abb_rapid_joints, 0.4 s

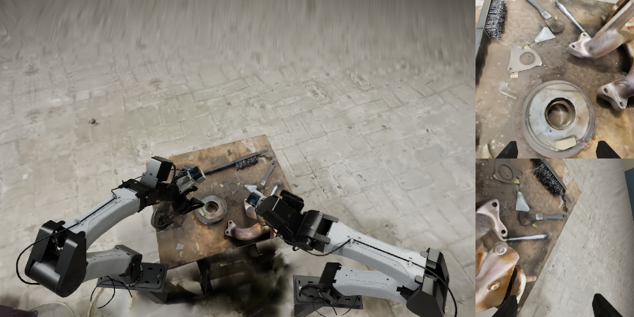R joints 64 59 47 -45 41 -18, 208 -137 192, 77 9 -63, 61 -39 69, 64. L joints -21 67 36 -23 31 29, 239 128 120, 29 -66 -69, -88 -47 8, 66. Camera -190 -24 977, 57 3 -82, 7 -100 2
T_ROB_R: MoveAbsJ [63.9,58.8,47.0,-44.9,41.1,-18.0], vmax, fine, tool0;
T_ROB_R: g_MoveTo 64.2;
T_ROB_L: MoveAbsJ [-20.5,67.4,36.4,-23.1,31.0,28.8], vmax, fine, tool0;
T_ROB_L: g_MoveTo 65.8;

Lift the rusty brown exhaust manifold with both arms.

T_ROB_R: MoveAbsJ [76.5,58.8,38.2,-34.1,52.8,-20.8], vmax, fine, tool0;
T_ROB_R: g_MoveTo 63.4;
T_ROB_L: MoveAbsJ [-25.3,70.0,28.8,-5.2,38.5,34.0], vmax, fine, tool0;
T_ROB_L: g_MoveTo 65.1;
